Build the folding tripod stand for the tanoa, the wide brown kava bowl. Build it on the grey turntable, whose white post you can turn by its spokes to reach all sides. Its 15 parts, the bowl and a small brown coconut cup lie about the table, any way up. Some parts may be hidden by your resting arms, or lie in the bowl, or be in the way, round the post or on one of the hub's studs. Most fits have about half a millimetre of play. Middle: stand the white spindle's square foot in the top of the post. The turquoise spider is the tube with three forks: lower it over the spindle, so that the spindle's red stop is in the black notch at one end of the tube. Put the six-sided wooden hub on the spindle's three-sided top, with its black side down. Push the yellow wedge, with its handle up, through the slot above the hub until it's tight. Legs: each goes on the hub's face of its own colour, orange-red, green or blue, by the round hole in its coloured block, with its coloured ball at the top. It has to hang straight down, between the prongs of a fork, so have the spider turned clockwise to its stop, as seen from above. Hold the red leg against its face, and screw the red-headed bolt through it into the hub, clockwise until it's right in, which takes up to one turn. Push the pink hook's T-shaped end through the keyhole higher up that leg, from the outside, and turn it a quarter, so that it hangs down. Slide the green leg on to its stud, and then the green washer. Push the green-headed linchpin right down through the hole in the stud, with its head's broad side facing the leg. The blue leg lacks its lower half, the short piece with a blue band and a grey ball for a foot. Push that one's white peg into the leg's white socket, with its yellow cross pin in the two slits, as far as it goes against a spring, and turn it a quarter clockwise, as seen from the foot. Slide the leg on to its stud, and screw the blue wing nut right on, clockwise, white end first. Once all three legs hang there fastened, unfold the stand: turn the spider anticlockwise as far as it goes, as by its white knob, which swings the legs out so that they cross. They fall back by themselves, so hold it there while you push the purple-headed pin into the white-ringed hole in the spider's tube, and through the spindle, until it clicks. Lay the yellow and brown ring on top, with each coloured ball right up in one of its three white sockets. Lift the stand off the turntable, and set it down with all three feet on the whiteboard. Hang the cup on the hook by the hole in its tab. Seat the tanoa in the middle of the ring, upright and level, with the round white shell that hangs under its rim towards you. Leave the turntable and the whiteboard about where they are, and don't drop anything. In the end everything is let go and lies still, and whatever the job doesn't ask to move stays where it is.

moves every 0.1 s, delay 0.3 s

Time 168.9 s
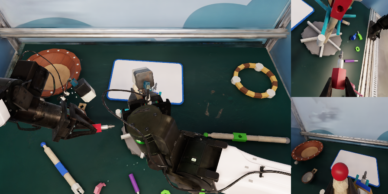C557 R497607325473524593596500528018 L468631311578563502536458417023

L518487513506499495490
L515489511505499496490
L510491510505499497490
L509492510506500497490
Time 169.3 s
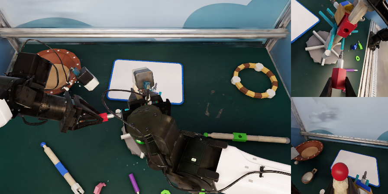C557 R497607325473524593596500528018 L472627315580559507540456419023

L509493510506500498490
L511494509506501498490
L512494509505501498490
L508495510505500498490
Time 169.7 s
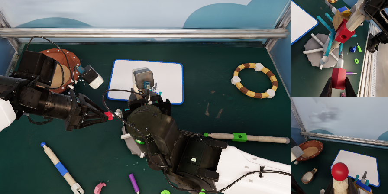C557 R497607325473524593596500528018 L475626316581558507539455420023

L505495511506499499490
L503494511506499499490
L502495510506500499490
L502495509506500499490
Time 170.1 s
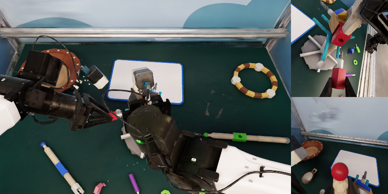C557 R497607325473524593596500528018 L478626316582557506538454419023

L502495509507500499490
L502495508506500499490
L501496506505500500490
L501497503
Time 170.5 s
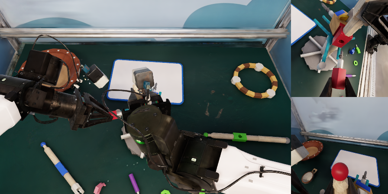C557 R497607325473524593596500528018 L478626316582557507538455419023

L500498502
L500498501
hold
L500498500
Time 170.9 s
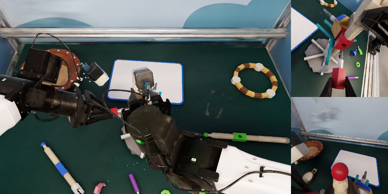C557 R497607325473524593596500528018 L479625318582556509538458417023

L500498500
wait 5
L503499500
L505498501
L507498502501500499490
L505498503
L502500503
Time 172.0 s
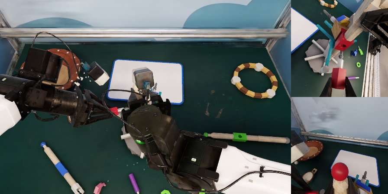C557 R497607325473524593596500528018 L479625318582556509538459417023

L501501502
L500501502
hold
hold
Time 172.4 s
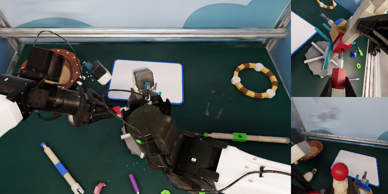C557 R497607325473524593596500528018 L481624319583556510537460416023

hold
hold
hold
L500502500
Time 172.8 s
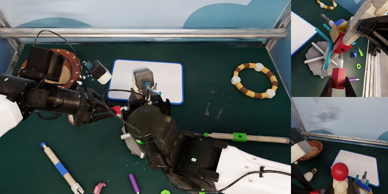C557 R497607325473524593596500528018 L481624319583555510537460416023

L500502500
L500502500
L500502499
L499503500
L499504500
L499504500
L499504500
L499504499
L499504499
L499504499
L499504499
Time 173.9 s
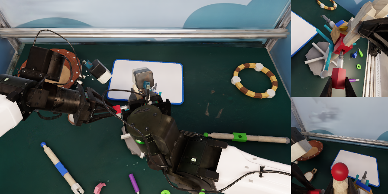C557 R497607325473524593596500528018 L481624319583555511537460416023

L500503499
hold
hold
hold
hold
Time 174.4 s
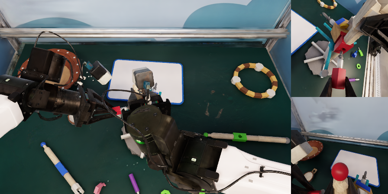C557 R497607325473524593596500528018 L481625319582556510537459417023

L504499501
L508498503501499500490
L510499504
L511499503
L507500503
L506500503
L507500503499499500490
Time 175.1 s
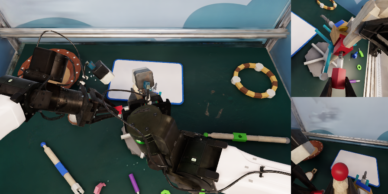C557 R497607325473524593596500528018 L483625319583555510537461416023

L507500502
L508500502
L509499502
L507499502
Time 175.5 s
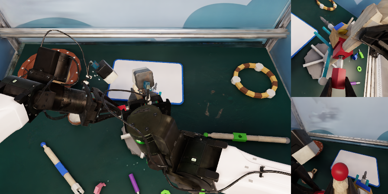C557 R497607325473524593596500528018 L484625320583555511537461416023

L505499502
L503499501
L502499501
L502499501
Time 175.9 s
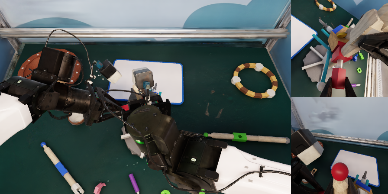C557 R497607325473524593596500528018 L486625320583555511537461416023

L502499501
L502499501
L502499501
hold
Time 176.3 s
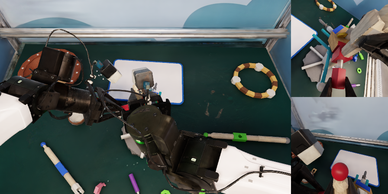C557 R497607325473524593596500528018 L487625320583555511537460416023

hold
hold
hold
hold
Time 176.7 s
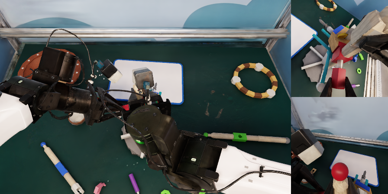C557 R497607325474524593596500527018 L487625320583555511538460417023

hold
L501500501
L504499502
L506499502500501500490
L507500502
L505501501
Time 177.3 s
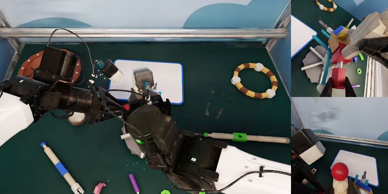C557 R497607325473524593596500528018 L487625321583555511538460416023

L503501500
hold
hold
hold
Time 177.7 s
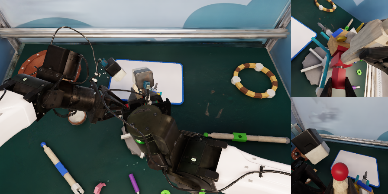C557 R497607325473524593596500528018 L489624321583555510537460416023

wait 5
L501501499500501500519
L501502498499501500519
L496500497499501500516
L487495497
L480489496499500500500
L476485494
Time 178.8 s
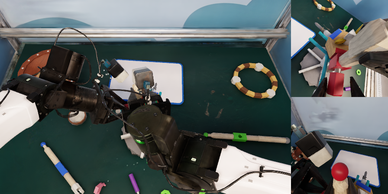C557 R496607325473524593596501528018 L490625321583556509536460416040

L474476496499498497500
L476469498499496493500
L479468499496491488500
L484468499494487484500
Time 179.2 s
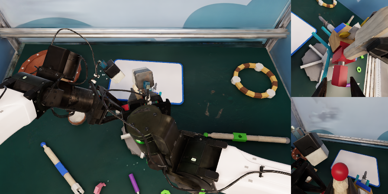C557 R496607325473524593596501528018 L487626321581558508538459417040

L488474496490484481500
L490481495487484480500
L491484496485484479500
L492483498486485479500
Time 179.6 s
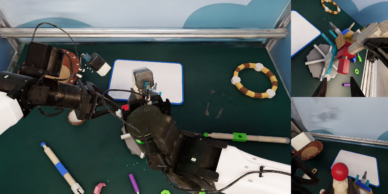C557 R496607325473524593596500528018 L481621322584552515543452423040

L492482498487487478496
L493481499487488478500
L493481499487490478500
L493482498487491478500
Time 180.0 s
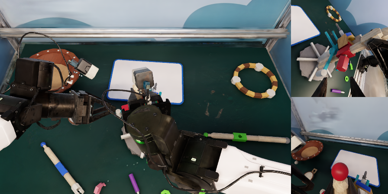C557 R496607325473524593596500528018 L479622320589541521545433441039

L494482498488493478500
L494482497489494479500
L495482498490495480500
L494481498491496481500
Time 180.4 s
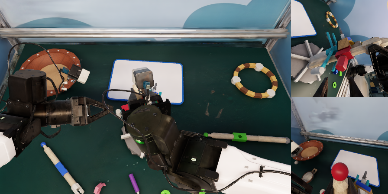C557 R496607325473524593596500528018 L479623319592529526537417459037

L494482498492497482500
L495483498492498484500
L496487498492499485500
L497490498492500487500
